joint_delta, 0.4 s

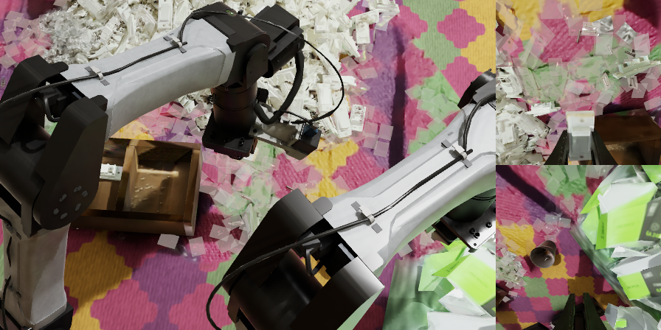R joints -36 99 92 -85 0 -1, 245 -313 182, -2 1 -100, -57 -82 0, 9. L joints -27 112 90 -67 0 63, 334 -36 95, 2 -1 -100, -100 0 -2, 22. Camera -86 -175 870, 45 13 -88, 28 -96 0

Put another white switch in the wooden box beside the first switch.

R500500500500500500499 L648299287510497585478
